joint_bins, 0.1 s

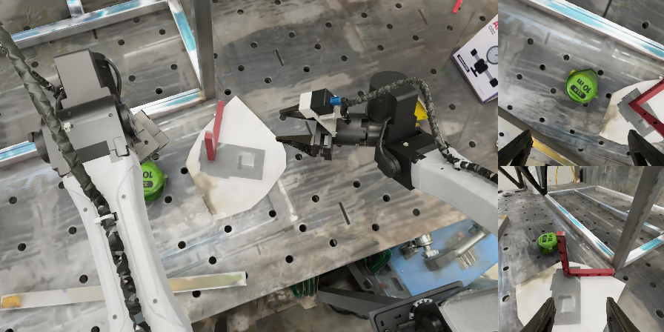R joints 7 101 55 15 -54 -26, 412 -23 126, 41 86 -30, 90 -43 1, 49. L joints 4 111 113 -78 -5 -22, 412 258 165, 22 11 -97, 45 -89 0, 93. Camera 197 147 743, 25 -13 -96, -28 -96 6

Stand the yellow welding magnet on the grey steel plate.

121 127 135 107 125 114 136 128 128 128 128 128 128 255
